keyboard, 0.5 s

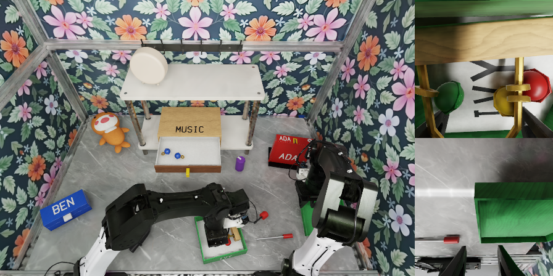R 361 802 369, 1 97 -23, 100 0 2, 37. L 28 862 288, -2 100 -4, 20 -4 -98, 82. Camera 883, 1 76 65, 100 -1 0

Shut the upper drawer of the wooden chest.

L> w1
